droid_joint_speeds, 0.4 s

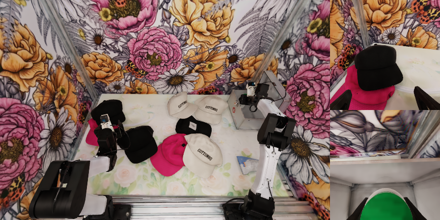R joints -20 147 126 -21 -10 -9, 640 -498 75, 74 -7 -67, -10 -99 0, 50. L joints -1 84 21 50 -18 -3, 386 350 147, 93 29 -22, 30 -95 -2, 93. Camera -61 58 795, 64 -1 -76, -1 -100 0

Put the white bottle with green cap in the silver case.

[0.00, -0.03, -0.05, 0.01, 0.01, 0.00, 0.24, 0.00, 0.00, 0.00, 0.00, 0.00, 0.00, 0.00]
